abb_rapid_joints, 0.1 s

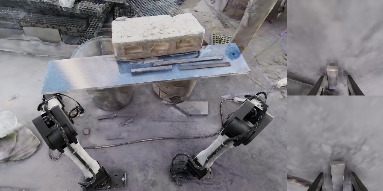R joints -55 115 75 -50 0 14, 206 -499 14, -1 1 -100, -93 -36 0, 42. L joints 32 118 79 -49 -8 86, 312 432 15, -5 14 -99, -81 -59 -4, 35. Camera -96 10 920, 53 -3 -85, -10 -99 -2
T_ROB_R: MoveAbsJ [-54.7,115.3,74.8,-50.4,-0.1,14.4], vmax, fine, tool0;
T_ROB_R: g_MoveTo 42.1;
T_ROB_L: MoveAbsJ [31.6,118.2,79.3,-49.1,-8.4,85.6], vmax, fine, tool0;
T_ROB_L: g_MoveTo 35.4;

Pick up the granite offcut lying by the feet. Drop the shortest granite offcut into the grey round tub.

T_ROB_R: MoveAbsJ [-54.7,115.3,74.8,-50.4,-0.1,14.3], vmax, fine, tool0;
T_ROB_R: g_MoveTo 37.1;
T_ROB_L: MoveAbsJ [31.6,118.2,78.9,-47.9,-7.8,85.4], vmax, fine, tool0;
T_ROB_L: g_MoveTo 31.0;
